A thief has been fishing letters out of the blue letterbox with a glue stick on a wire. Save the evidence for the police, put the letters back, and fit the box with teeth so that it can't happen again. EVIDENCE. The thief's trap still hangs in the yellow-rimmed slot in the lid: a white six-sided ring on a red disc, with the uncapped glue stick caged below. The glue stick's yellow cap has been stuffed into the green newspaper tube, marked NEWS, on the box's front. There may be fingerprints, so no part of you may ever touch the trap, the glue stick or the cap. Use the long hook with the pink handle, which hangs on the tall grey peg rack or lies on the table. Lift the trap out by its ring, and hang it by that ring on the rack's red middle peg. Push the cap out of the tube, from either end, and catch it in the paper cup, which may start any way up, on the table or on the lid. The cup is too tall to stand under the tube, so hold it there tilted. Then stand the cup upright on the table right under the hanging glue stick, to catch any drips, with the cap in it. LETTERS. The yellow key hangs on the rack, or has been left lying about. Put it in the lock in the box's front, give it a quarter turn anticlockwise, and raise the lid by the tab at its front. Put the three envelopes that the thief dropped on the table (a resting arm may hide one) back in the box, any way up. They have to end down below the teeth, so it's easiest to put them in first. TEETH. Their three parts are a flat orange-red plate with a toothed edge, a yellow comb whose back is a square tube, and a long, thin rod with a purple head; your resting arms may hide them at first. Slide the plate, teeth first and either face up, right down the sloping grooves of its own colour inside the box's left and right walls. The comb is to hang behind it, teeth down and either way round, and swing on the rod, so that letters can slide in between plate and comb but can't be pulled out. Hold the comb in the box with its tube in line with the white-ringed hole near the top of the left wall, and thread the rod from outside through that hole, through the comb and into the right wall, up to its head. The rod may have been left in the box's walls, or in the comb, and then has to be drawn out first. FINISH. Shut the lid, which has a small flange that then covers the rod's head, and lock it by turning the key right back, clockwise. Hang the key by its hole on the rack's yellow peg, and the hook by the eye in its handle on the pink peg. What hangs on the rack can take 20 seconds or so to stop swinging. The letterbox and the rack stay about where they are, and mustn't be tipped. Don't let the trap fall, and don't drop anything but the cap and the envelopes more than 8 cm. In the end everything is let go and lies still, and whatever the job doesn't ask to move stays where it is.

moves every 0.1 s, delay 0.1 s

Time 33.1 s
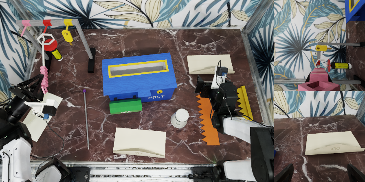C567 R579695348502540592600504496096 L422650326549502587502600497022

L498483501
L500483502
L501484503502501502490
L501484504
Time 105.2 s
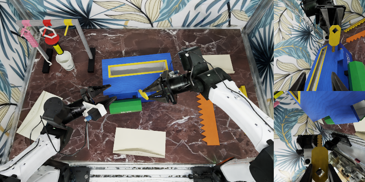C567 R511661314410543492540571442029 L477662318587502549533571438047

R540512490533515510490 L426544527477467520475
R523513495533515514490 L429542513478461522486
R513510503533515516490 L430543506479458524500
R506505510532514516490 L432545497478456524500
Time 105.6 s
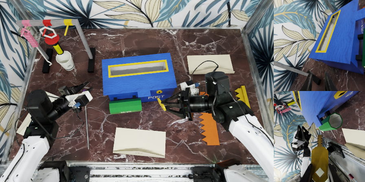C567 R525671306408536517526587458029 L452672328558529576545567440024

R504502513532514515490 L430545492478454523500
R501496514532513514490 L429542487479453523500
R501491513532513514490 L430538483480453522500
R499489508531512513490 L431535478481454520500
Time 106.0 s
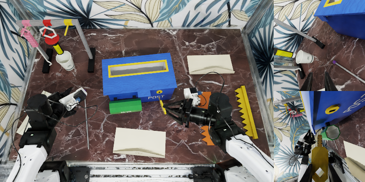C567 R526678307408523533514595473029 L435682327518550585553567449024

R501489504530512512490 L431532474482453520500
R502495501526511509490 L431529471482453519500
R504501500522511506490 L434527469483453519500
R506508507513508502490 L436522469484454519500
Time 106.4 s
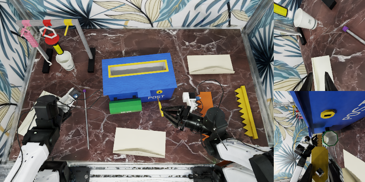C567 R525685307410513542508599486029 L417694321473565571560569460024

R506511514505506499490 L439518469486456520500
R506499514506504500490 L449517473487464517500
R504492510507503501490 L459517477488471514500
R504491504508502501490 L472509484493481510500
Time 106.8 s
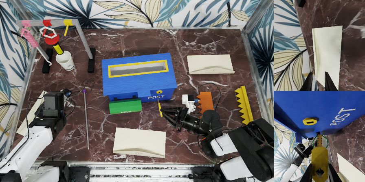C567 R526692309412515545509598485029 L401703314440568541562573470024

R504493501507501500490 L483501490497489507500
R503493501506501500490 L491495493500494505500
R504493501506501500490 L493495495500496503500
R503494500505501500490 L494496495499496503500
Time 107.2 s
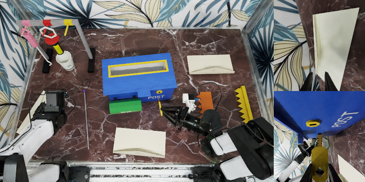C567 R526691310412514546509599487029 L397705312432567532561575473024

R502495500504501500490 L495496496499497503500
R501497498 L496497496499498502500
R501498498 L497499496
R501499498 L498500497
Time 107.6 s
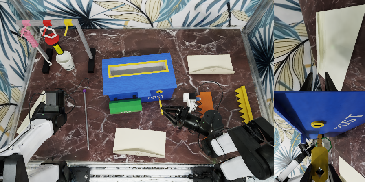C567 R526690310413512547509599491029 L396704311430565530560576475024

hold
R500502499
R500502500
R500502500
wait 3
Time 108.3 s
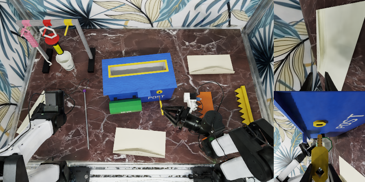C567 R526689310413512547509599492029 L395704311430565529560576475024

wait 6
R500500502500500501490
R499498505500500502490
R499499507
R499497509501501503490
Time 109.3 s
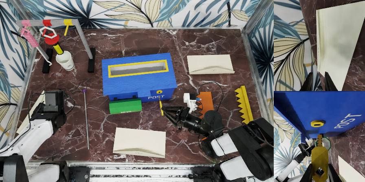C567 R527690310413513547509599490029 L395704311430565529560576474024

R499494511502501503490
R499492511503501503490
R499491509503500502490
R499493506502500502490
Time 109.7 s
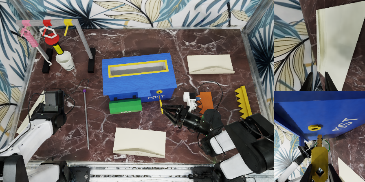C567 R527691312413513548509599490029 L395704311430565529560576474024

R499495504
R499495503
R499495503
R499496503
R499496502
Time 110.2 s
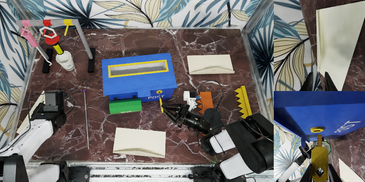C567 R527690313413512549508599490029 L395704311430565529560576474024

R499498501
hold
hold
hold
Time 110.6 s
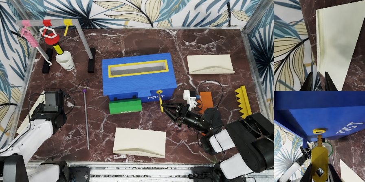C567 R527690313413511549507599491029 L395704310430565529560576474024

hold
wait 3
R499500501
R499499503500499501490
R499499505
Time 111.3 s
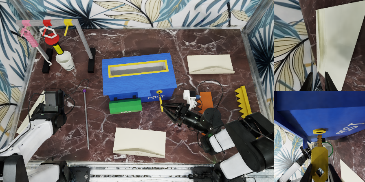C567 R526689314413510549507599491029 L395704310430565529560576474024

R500500506
R500499507501499501490
R501499509
R500499511502501501490
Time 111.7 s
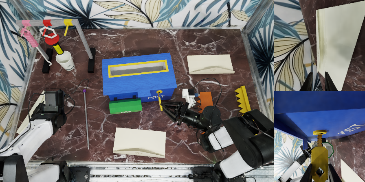C567 R525690314412510546506599491029 L395704311430565529560576474024

R502498514503503500490
R502498517503504500490
R504497520503505500490
R505499517503506500490
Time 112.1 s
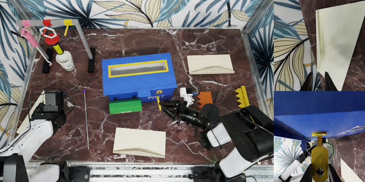C567 R524690315410509543506599492029 L395704311430565529560576474024

R500500500500500500490
hold
hold
hold
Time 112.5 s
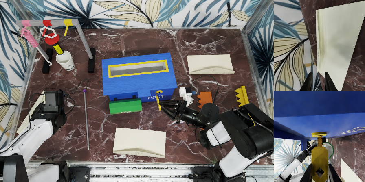C567 R524690315409508542505600492029 L395704311430565529560576474024

R503500497
R505501492499504500490
R509499487499507499490
R512496483499508499490
R509493489500507500490
R505497495500504500490
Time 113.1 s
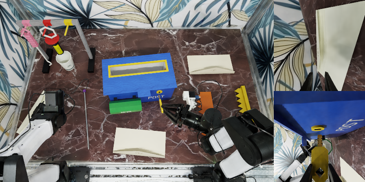C567 R527689312412509547505600492029 L395704311430565529560576474024

R502504498497502499490
R501506497497501499490
R500506496497500499490
R500505496
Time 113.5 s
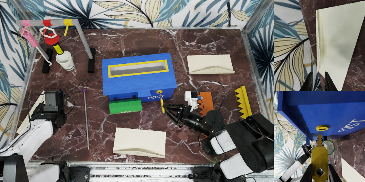C567 R528688312413508549505600492029 L395704311430565529560576474024

R500504496
R500504497
R500502498
hold
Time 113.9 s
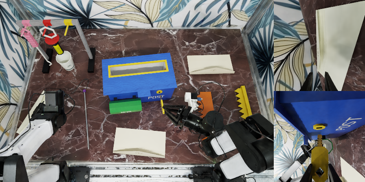C567 R528689311413510549506599490029 L395704311430565529560576474024

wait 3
R499499502
R499498504
R498499505
R497499507501500501490
R497497509
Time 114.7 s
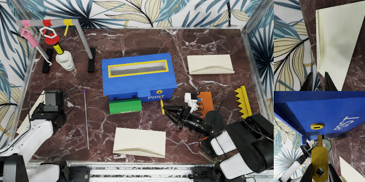C567 R528690311413511549506599489029 L395704311430565529560576474024

R497498510
R498496508
R499497506
R499497505
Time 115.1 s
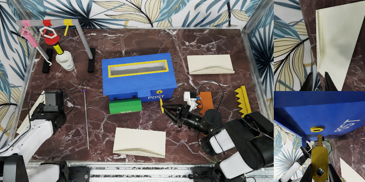C567 R527690312413511549506599489029 L395704311430565529560576474024

R500497505
R500496505
R500496505
R499497504
R500498503
R500498502
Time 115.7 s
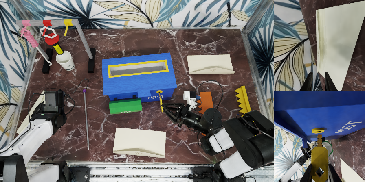C567 R527690313413510549505599490029 L395704311430565529560576474024

R500498501
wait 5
R500499500
R500499501
R500499502
hold
hold
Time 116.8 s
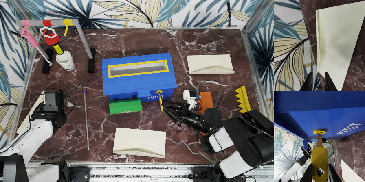C567 R526689314413509549505599491029 L395704311430565529560576474024

hold
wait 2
R501501501
R500501502
R500501504500499500490
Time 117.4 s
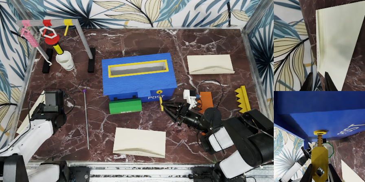C567 R527689314413509549505599491029 L395704311430565529560576474024

R499500504
R499502506501500500490
R499502508
R499502511
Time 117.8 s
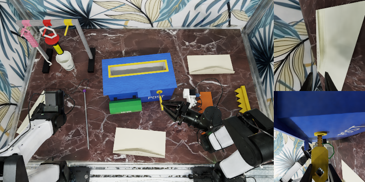C567 R527689315413509548505599491029 L395704311430565529560576474024

R500500500500500500490
hold
hold
hold
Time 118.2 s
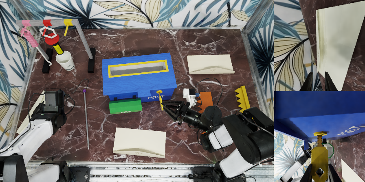C567 R527689315412508547505599491029 L395704311430565529560576474024

R502500497
R503501493
R503501488500502500490
R502502484
R501499488
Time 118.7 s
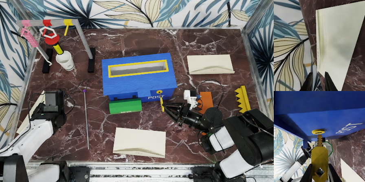C567 R527690313413510548505599489029 L395704311430565529560576474024

R499496493
R500496498
R500497498
R500498498
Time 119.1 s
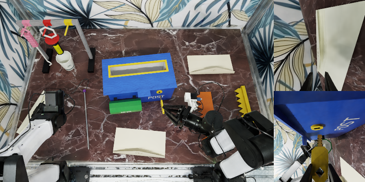C567 R528690311413510548505599489029 L395704311430565529560576474024

R500498497
R499498498
R499497498
R499496500
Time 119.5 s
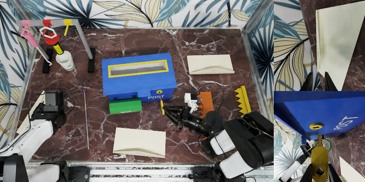C567 R528691311413510548506599489029 L395704311430565529560576474024

R500496500
R500496500
R500496500
R500495500
R500495500
R500495500
R500495501
R500495501
R500495501
R500495501
R500495501
R500495501
R500495501
R500495501
R500495501
R500495501
R500494504503501501490
R499493506503501502490
R498492508504501502490
R498491509504501502490
R498492510504501502490
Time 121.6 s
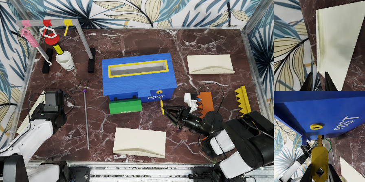C567 R527690311413510549505599489029 L395704311430565529560576474024

R499494509503501501490
R499495507
R499496505
R499497504
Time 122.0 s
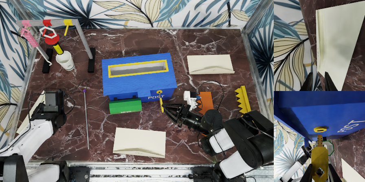C567 R527689313413508549504599491029 L395704311430565529560576474024

R499498504
R500498504
R500498503
hold
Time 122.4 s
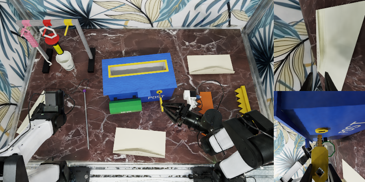C567 R527688313413508549504600492029 L395704311430565529560576474024

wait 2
R500500501
R500501501
R500501501
R500501502500501501490
R500499502
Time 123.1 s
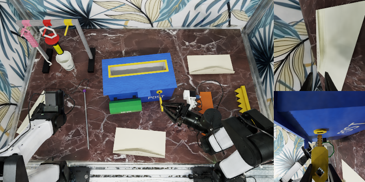C567 R527689314413509549504599491029 L395704311430565529560576474024

R500497501
R500495501
R500495500
R500495500
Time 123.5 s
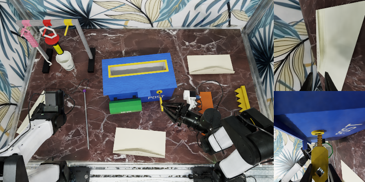C567 R527690314414509550505599489029 L395704311430565529560576474024

R500495500
R500495500
R500495500503500501490
R500495500503500501490
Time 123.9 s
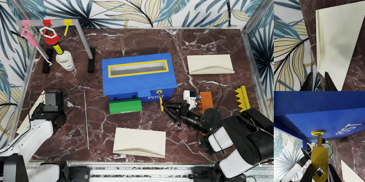C567 R527690314414509550504599489029 L395704311430565529560576474024

R500495500503500501490
R500495500503500501490
R500495500503500501490
R500495500503500501490
R500495500503500501490
R500495500503500501490
R500495500503500501490
R500495500503500501490
R500495500503500501490
R500495500503500501490
R500495500503500501490
R500495500503500501490
R500495500503500501490
R500495500503500501490
R500495500503500501490
R500495500503500501490
R500495501503499501490
R499495503503499501490
R499494504504499502490
R499494506504499502490
R498495509504499502490
R497496510505499502490
R498496511505500501490
R499497511505500501490
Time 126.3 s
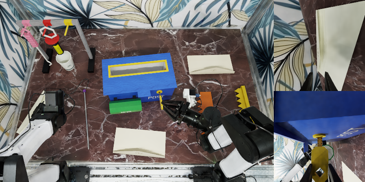C567 R526690316414508550504599490029 L395704311430565529560576474024

R499497511504500502490
R499497512504500502490
R499497510504500502490
R499497507504500502490
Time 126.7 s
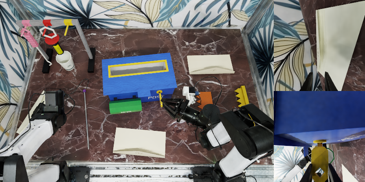C567 R526690318414508550504600491029 L395704311430565529560576474024

R499497505504500502490
R499496504504500502490
R499496504503500502490
R499496504503500502490
R499496503503500502490
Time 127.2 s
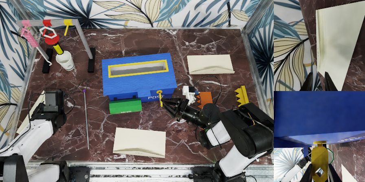C567 R526690319413508549504600492029 L395704311430565529560576474024

R499496503503500502490
R500500500500500500490
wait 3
R501513498497499491490
R502527497495499481490
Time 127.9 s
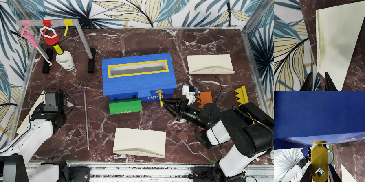C567 R526690319413508549505600493029 L395704311430565529560576474023

R504531496495498472490
R506534495494499466490
R510535494494500460490
R514535494495502455490
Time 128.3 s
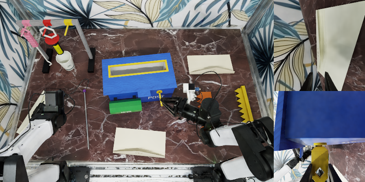C567 R526690320415520549523597500029 L395704311430565529560576474023

R518533494497503448490
R523531493498504441490
R525526494499506435490
R528521495500507431490
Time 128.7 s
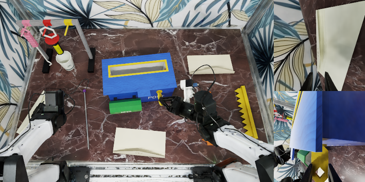C567 R525690320427544552555583507029 L395704311430565529560576474023

R531517494500507430490
R534511493501507432490
R532507493501506435490
R530503494502505437490
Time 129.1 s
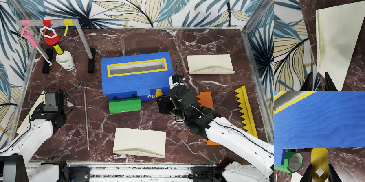C567 R524690321463573557592539509029 L395704311430565529560576474023

R518501494502503449490
R507499495502501460490
R508499496500500474490
R509499496499500484490
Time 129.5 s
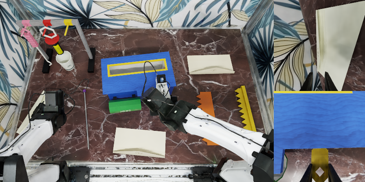C567 R523690321499580560599495509029 L395704311430565529560576474023

R509499495498500491490
R509499495498500492490
R509499495498500492490
R509499495498500492490
R509499495498500492490
R509499495498500492490
R510499493498500492490
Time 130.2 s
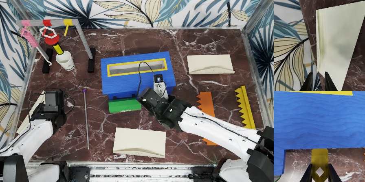C567 R523690321502580560599491509029 L395704311430565529560576474023

R511499492498500492490
R512498491498500492490
R513498489498500493490
R513498489498500492526
R513498489498500492526
R513498489498500492522
R523505484494500488500
R526507482493501487500
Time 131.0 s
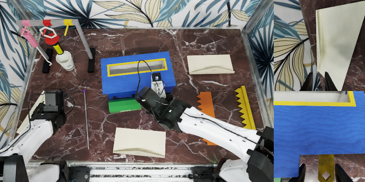C567 R520688323497577564599495510054 L395704311430565529560576474023

R526507483493501487500
R528508482492501486500
R529510481491502486500
R529505475490502486500
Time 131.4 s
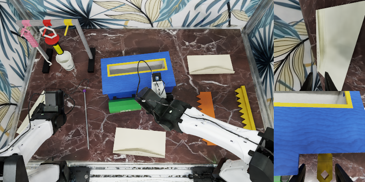C567 R520687323499576565599494509054 L395704311430565529560576474023

R528500469489502486500
R522492466490500488500
R518487466492499490500
R520496472491500490500
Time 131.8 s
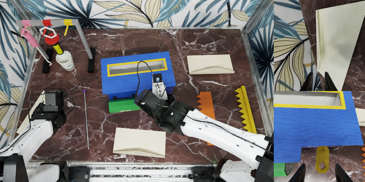C567 R520682320499575566599493510054 L395704311430565529560576474023

R524507477490501488500
R526515481490502487500
R526517482490501487500
R524517483490501487500
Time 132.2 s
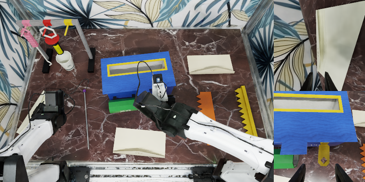C567 R520678318498575566599494510054 L395704311430565529560576474023

R524517483490501487500
R523516483490501488500
R520514485491500489500
R517512487492500490500
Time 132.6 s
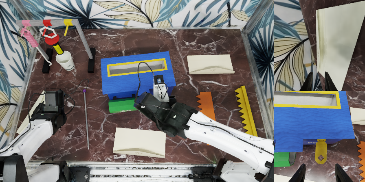C567 R522679316501577564599491509054 L395704311430565529560576474023

R514510489494499492500
R510508492495499494500
R507506494496499496500
R504505496497499497500
